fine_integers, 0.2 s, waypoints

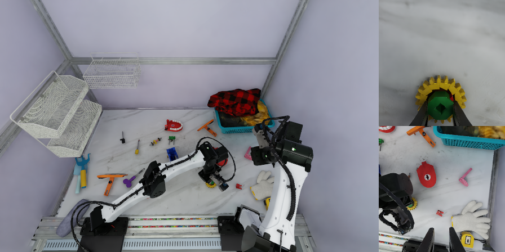R 215 -344 290, 49 9 -87, 17 -98 0, 18. L 202 -191 25, -19 -17 -97, -62 79 -2, 28. Camera -105 -70 883, 62 -1 -79, -1 -100 1
21470,-34361,29027,-29816,-2613,-8001,1830,20208,-19100,2497,9470,-27437,1441,2833

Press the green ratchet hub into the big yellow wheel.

21468,-34337,29041,-29812,-2611,-8006,1790,20144,-18145,-349,9556,-27853,568,0
